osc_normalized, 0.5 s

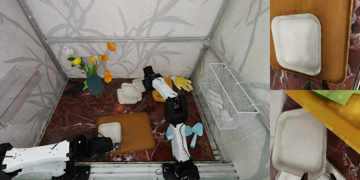R 548 -149 106, 50 6 -86, -77 -42 -48, 28. L 112 124 111, 42 -14 -90, -91 -11 -40, 14. Camera -123 -43 864, 65 -1 -76, -1 -100 0

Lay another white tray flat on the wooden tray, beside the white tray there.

[0.035, 0.008, -0.081, -0.007, 0.000, 0.007, 0.42, 0.001, -0.001, -0.002, 0.000, 0.000, 0.000, 0.70]
